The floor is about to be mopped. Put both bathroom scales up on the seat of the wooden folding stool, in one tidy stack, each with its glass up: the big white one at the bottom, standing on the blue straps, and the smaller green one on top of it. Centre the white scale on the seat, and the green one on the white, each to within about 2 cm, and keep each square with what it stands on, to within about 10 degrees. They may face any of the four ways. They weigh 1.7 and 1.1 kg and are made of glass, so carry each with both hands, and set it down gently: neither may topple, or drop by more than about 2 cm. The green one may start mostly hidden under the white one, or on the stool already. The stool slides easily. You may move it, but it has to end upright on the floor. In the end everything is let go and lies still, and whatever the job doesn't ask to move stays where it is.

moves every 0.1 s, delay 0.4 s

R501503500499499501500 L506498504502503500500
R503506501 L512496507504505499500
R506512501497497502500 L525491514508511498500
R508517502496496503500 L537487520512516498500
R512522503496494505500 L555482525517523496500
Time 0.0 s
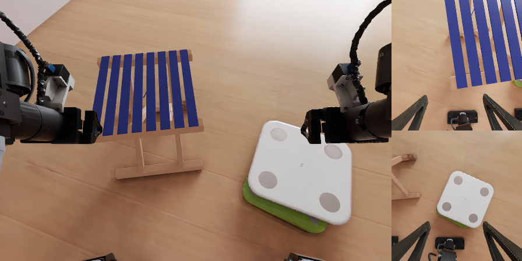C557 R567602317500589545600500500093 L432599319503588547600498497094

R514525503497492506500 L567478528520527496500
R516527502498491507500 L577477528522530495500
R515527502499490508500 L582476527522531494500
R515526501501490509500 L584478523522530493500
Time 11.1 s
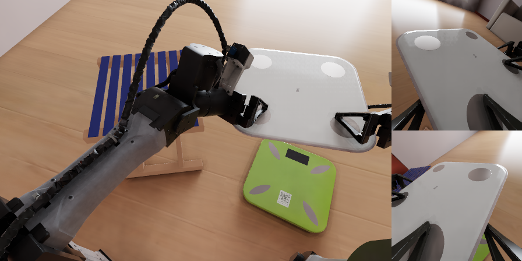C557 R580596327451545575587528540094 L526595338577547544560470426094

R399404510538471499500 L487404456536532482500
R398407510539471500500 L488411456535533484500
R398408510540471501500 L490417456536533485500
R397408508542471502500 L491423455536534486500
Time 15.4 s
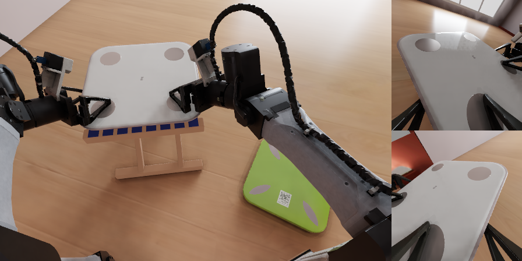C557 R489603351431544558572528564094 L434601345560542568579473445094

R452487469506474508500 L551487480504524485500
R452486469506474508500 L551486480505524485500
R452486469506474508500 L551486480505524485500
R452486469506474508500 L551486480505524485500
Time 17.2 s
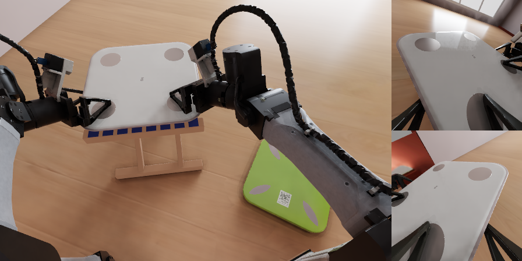C557 R490603351430544557570528565094 L434602344561542567579473445094

R574494485494504505500 L560469497530515514500
R573508487492506504500 L572466496531517514500
R566525490488508504500 L573472497528518510500
R563533492486509505500 L573481497524517507500
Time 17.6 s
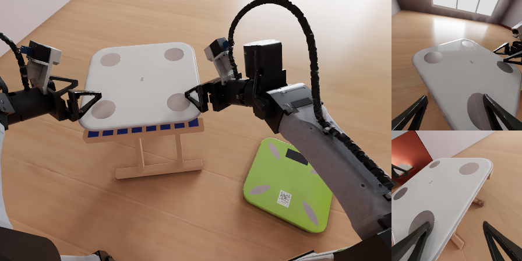C557 R502602350431547554571531563094 L433593344561538570578487439094

R563537490485511506500 L573489494520517503500
R563537489485512507500 L573491490519517502500
R562538486485513509500 L573493484517517499500
R562540484485514510500 L574496481516517498500
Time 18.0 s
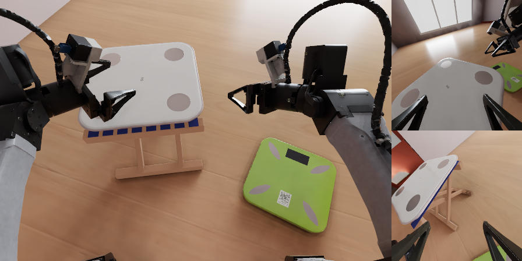C557 R528605346435550557576542550094 L460581340573525564561520423094

R562542480485515512500 L574505478512516496500
R561542477485516514500 L574512477509516496500
R559540473487518515500 L572522475505514495500
R557538470488518516500 L570529475503513495500
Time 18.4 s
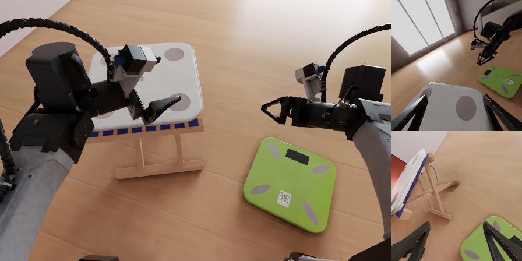C557 R551616342440555559578556527094 L486578333587515548540536416094

R555537467490519517500 L566543475498510497500
R554535466492520518500 L563550475495509498500
R549534464494520518500 L555561477491506500500
R546531463496520517500 L550570479489503501500
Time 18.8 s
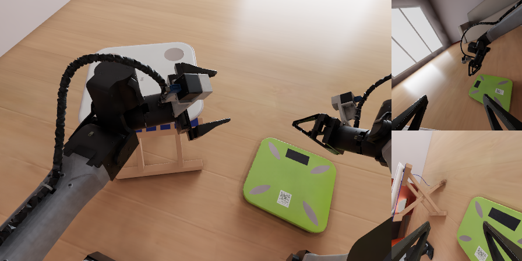C557 R573629333446557562571570498094 L512580320596506526521544413094

R542528464498520516500 L538581483486499504500
R539527465499519515500 L530586486485497506500
R535525467500518513500 L517589492484493509500
R533523468501517512500 L509591496483491510500
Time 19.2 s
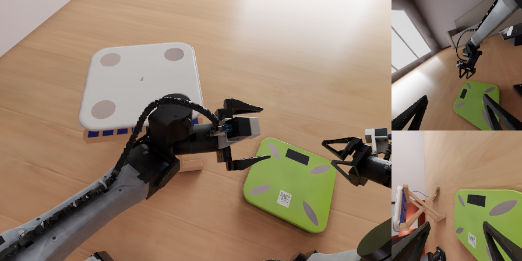C557 R592641321453554569552581472094 L533595308599506510507540408094

R530521470502515510500 L497593499483488512500
R528520472503514509500 L489594501483487513500
R523518475504513508500 L480588504483485514500
R520516477504512507500 L474582507484484514500
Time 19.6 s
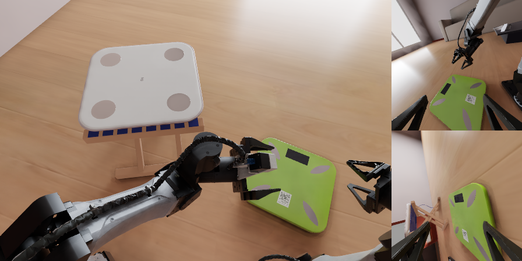C557 R606649308463550578531586459094 L543621301598517506502524403094

R514512483504509505500 L474564507488486512500
R511510489503506503500 L475552507490488510500
R505507495503503502500 L482534507494490507500
R503505498503502502500 L486523507496492505500
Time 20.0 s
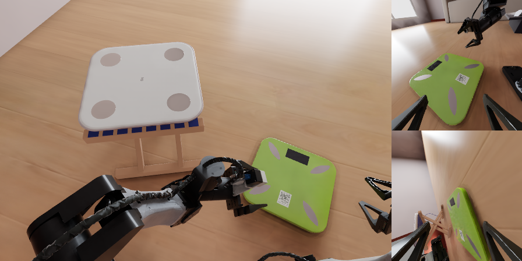C557 R616654298473546585514589456094 L540649300594533512510507401094

R501504500502500501500 L492514504498495503500
R501502502501499500500 L495510502499498502500
R501503502 L495510501499498502500
R501503501 L495511501499498502500
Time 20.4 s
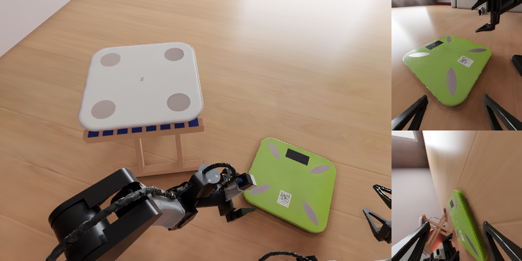C557 R619656294478544587508590457094 L536661301589542517518500402094

R502503501 L495511501499498502500
R502503501 L495511501499498502500
R502503501 L494511501498498503500
R502503501 L494512501498498503500
R502503500 L494512500498498503500
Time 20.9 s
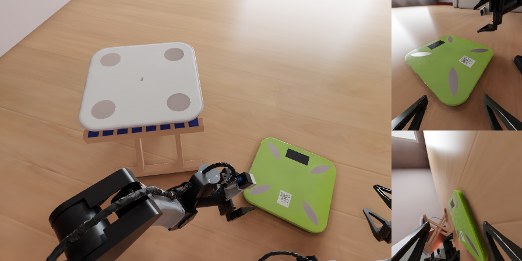C557 R619656294478543588507590458094 L535661302589542518520500402094

R502502500 L495511500498498503500
R502501500 L496508500
R503499501 L498503500
R502499501 L498502500
hold
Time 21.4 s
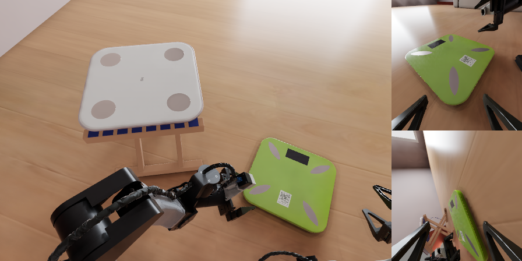C557 R619656294477543588506590458094 L535662302589542519521500402094

hold
hold
hold
L503504503501500499500
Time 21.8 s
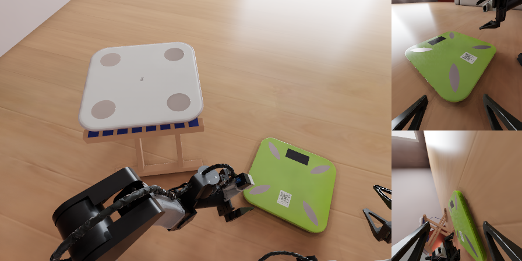C557 R619656294478542588507591458094 L534664302588544520522499402094

L506509506502500498500
L508512506502500498500
L510509505503500497500
L515502506504500496500
L518499506504500496500
L521497507503500497500
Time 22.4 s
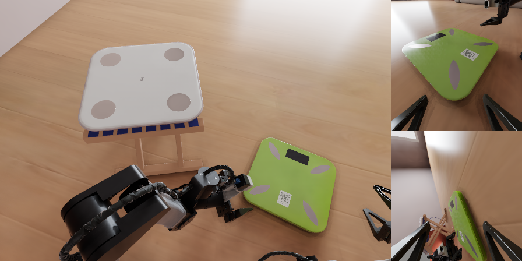C557 R619656294478542588507591458094 L534668302587545519522498403094

L523497505
L528490508503501496500
L532483511504500495500
L534483513504500495500
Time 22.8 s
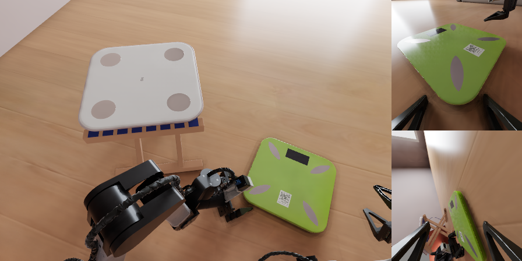C557 R619656294478542588507591458094 L536672304587544521523499403094

L538483514503500495500
L540484513503499496500
L541485513503499496500
L541485512504500496500
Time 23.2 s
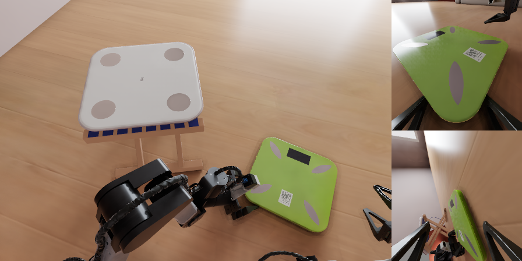C557 R619656294478542588508591458094 L541672305588543520522499403094

L541485512504500496500
L539483511504500496500
L537484509504500496500
L532482507504501495500
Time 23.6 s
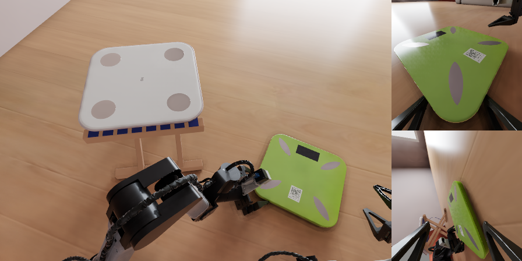C557 R619656294478542588507591458094 L550671308588543520523499403094

L528482505504501494500
L515483501503501495500
L504484498503501496500
L495488496502501497500
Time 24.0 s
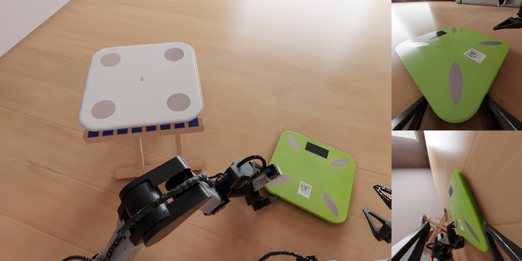C557 R619656294478542588507591458094 L558671311588543520523499403094

L486492494501501499500
L485488495
L487487496
L495490497500502500500
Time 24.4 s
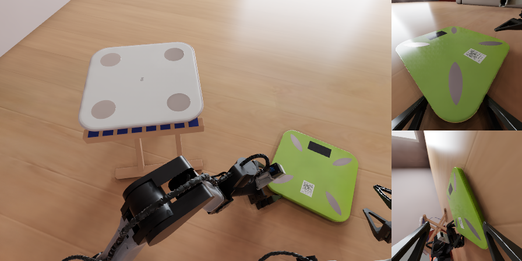C557 R619656294478542588507591458094 L559671312588543520523499403094

L501493496
L504493496
L504493496
L504493496
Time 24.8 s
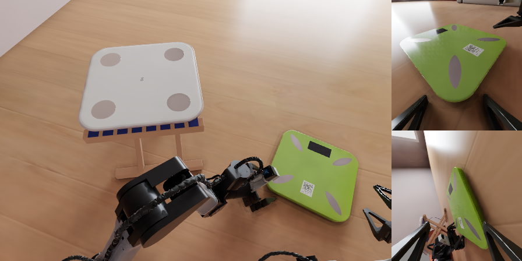C557 R619656294478542588507591458094 L555672311587544521524499403094

L504493496
L504493496
L504493496
L504493496
L503493497
L502494499
L502494500
L503494501
L502494501
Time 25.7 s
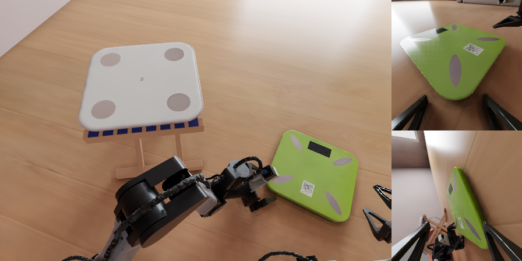C557 R619656294478542588507591458094 L554672310587544521524499403094

L502494502
L502495501
L502497501
L501498501
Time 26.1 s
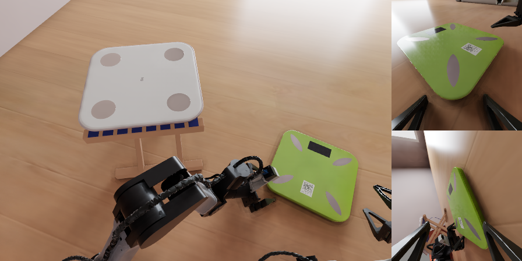C557 R619656294478542588507591458093 L554671310587545519522498403094

L501498501
L501498501
L501498501
L501498501
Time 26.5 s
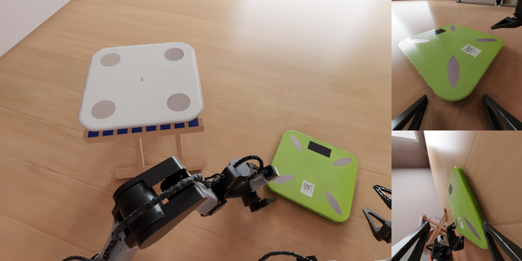C557 R619657294478542588507591458093 L555671310588544519522499402094

hold
hold
hold
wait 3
R499508498500502499500 L499502502499501501500
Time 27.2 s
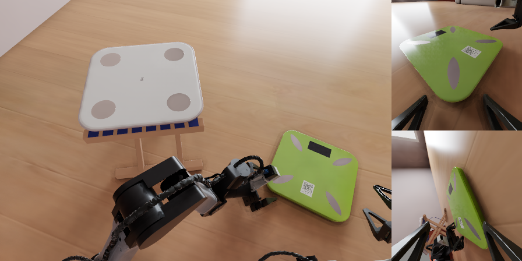C557 R619657294478542588507591458093 L555670310588543520522499402094

R497515496500504498500 L498503504499503501500
R497521496500504499500 L498507505498503502500
R500520497500504498500 L496513503497503503500
R504517498500502496500 L495520500496502504500
R502516499500501497500 L495526497495502505500
R502511500 L495533493493501507500
R500508501499500497500 L495539491492501509500
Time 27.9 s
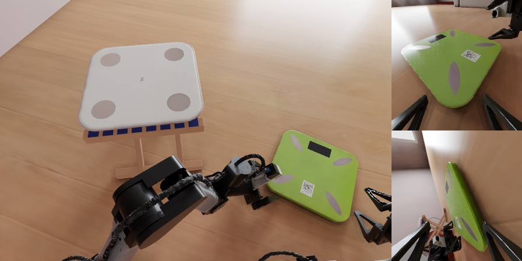C557 R616662294478542588504590458093 L556668311589541519520501402094

R498507502497500497500 L495543489491500511500
R496506502496500497500 L496544488490499512500
R492506502495499498500 L500538487491500510500
R489506502494498499500 L503532487492501508500
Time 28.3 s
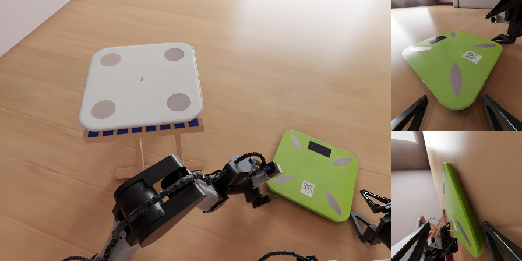C557 R615665294479541589504591459093 L557668312589541519520501402094

R483505501494498505500 L505526480492505505500
R475504502495498511500 L511520468492511503500
R466500504497498518500 L519508456493517498500
R457497506498498524500 L528496446495522494500
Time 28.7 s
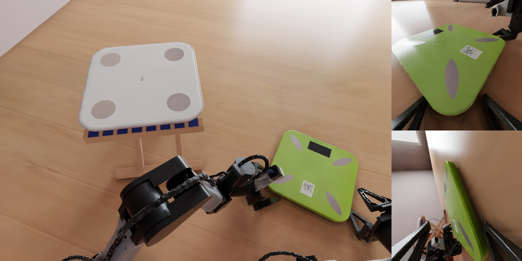C557 R614665295480539590504592461093 L558672311588545517519500402094

R455492507499498528500 L535476443499525489500
R453486509501498531500 L542456441502528483500
R453481509500498534500 L543440440504531479500
R454477509498498537500 L545424439505534476500
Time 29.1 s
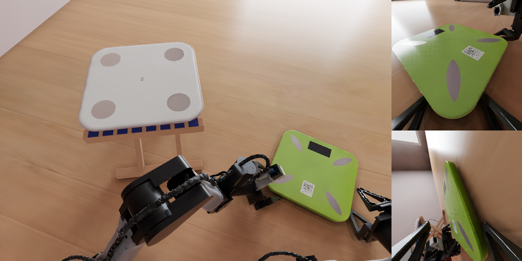C557 R614665295481540590506592460093 L559672311587545518520500402094

R454472509496498540500 L543417440504535474500
R452467508495499543500 L541411441504536473500
R453461509495500544500 L539402441509538468500
R454457509495500544500 L537395440514540464500
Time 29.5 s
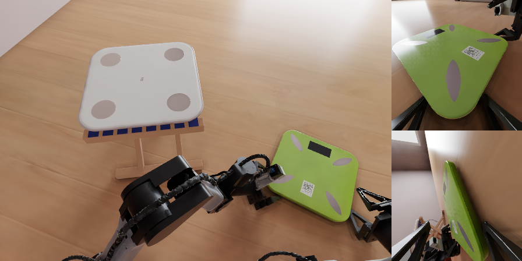C557 R614665295481541589507591459093 L559672311587546518521500402094

R456457510495500543500 L536406444520536465500
R457457510495501542500 L535418448525532466500
R460460510497501539500 L538427446528526468500
R462461510499501536500 L541435444530520471500
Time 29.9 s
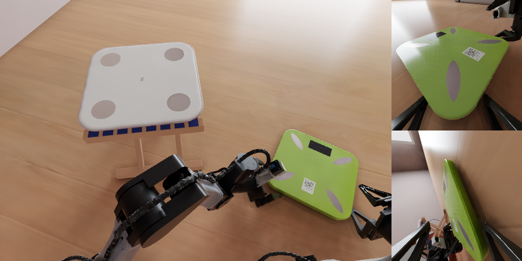C557 R614662296477545587500589454093 L559668313588544518521499402094

R463465509501502534500 L546441447526507474500
R464469509502502532500 L548448449520497477500
R463472509503501530500 L549466446511492484500
R463472509503501530500 L550482444502491489500
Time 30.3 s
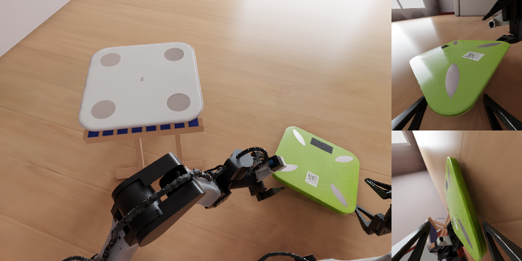C557 R614656298473546585491586451093 L560660316592532523522508403094

R461473509503501530500 L552483439498501489500
R459474509504501531500 L558478435497512487500
R457475509503501532500 L557470436498521485500
R457475509503501532500 L557462437499526483500
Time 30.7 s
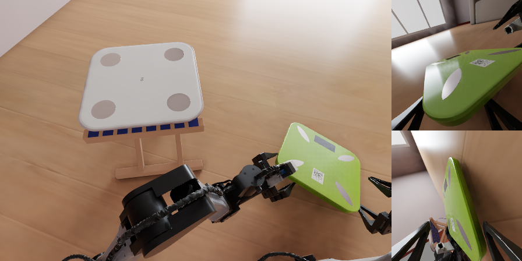C557 R615655298473547584490586450093 L564655316584522550545524414094

R457475509503501532500 L557458436500529481500
R457475508503501532500 L557455436501529481500
R456475508503501532500 L557454437501530480500
R457475508503501532500 L557453437502530480500
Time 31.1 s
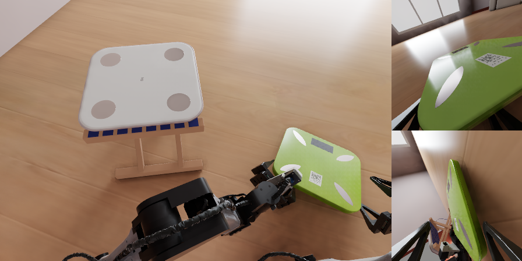C557 R616654298474547584491586450093 L564661315572528564558526423094

R456475509503501532500 L557453437502530480500
R456475509503501532500 L557453437502530480500
R461478507503501529500 L554447447497523472500
R465481505502501527500 L550441456493517465500
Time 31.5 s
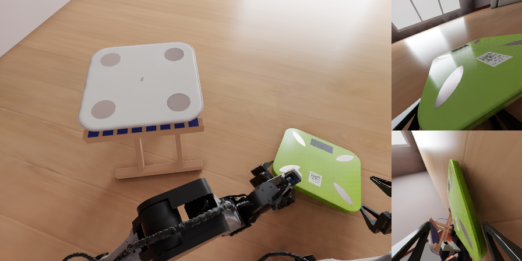C557 R616654298474547584491586450093 L564662315571529564559526423094

R473485503502501521500 L541436470492514464500
R481490501501502515500 L532432483492512463500
R491497498502503509500 L521431496497509467500
R501504495502504502500 L509431509501505470500
R509507491503507497500 L506436507507506479500
R518509489505510492500 L504442504513506489500
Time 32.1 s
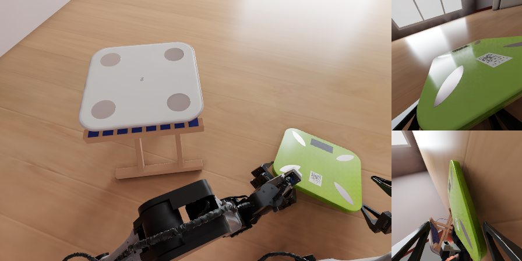C557 R617654298474546585491587451093 L565662315570529565561522424094

R523510492508515489500 L506439503522507497500
R524509497510519486500 L508436506528507503500
R511500509513520486500 L512434502533508507494
R505486518516520484500 L516432498537508509494
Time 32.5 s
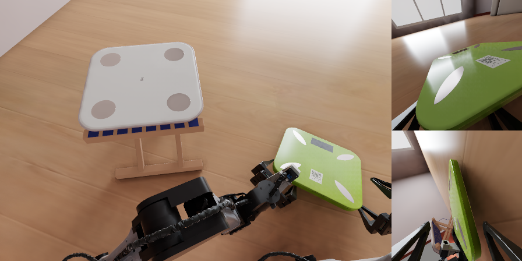C557 R616655297476543587487587453093 L565660316573527563560519422094

R502476518516519483500 L518432496538507510486
R497472516516518483500 L518433495539507510489
R492479511513515487494 L517434495539506510482
R492486508510512489494 L516436496539506510488
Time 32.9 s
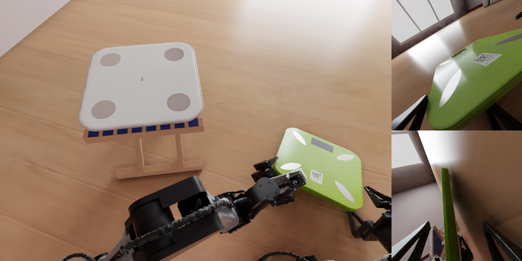C557 R614663295492538592480590461093 L565656315574527562548544424090

R501488503508508490479 L515440498538506510483
R513488499508505489482 L514445499538505510489
R517491498505504491472 L514449500536505507483
R513494497502503492481 L514452501534504505488
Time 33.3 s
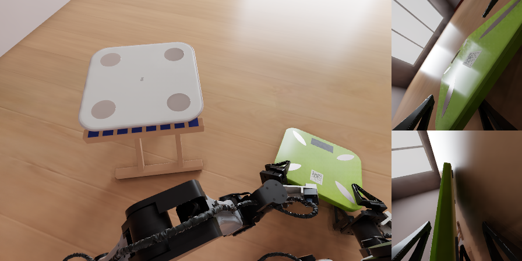C557 R606664299504530595478593472089 L568654311574527561523575438070

R510493499501502492472 L512457502528503500479
R509496498500503494482 L511460502523501495485
R509498498499503496470 L509465502515500489474
R509500498498504497479 L508468502508499485482
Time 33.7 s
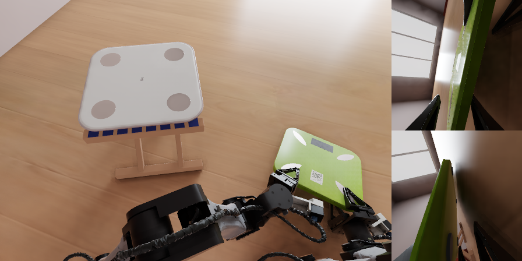C557 R604664299507525597477595477057 L570654307574527561496593463049

R518497496498506493474 L501464512506495482474
R528492495498508488475 L494463521506491482475
R538485493499511482475 L483464531507486482475
R549478491500513475490 L474465540509480483490
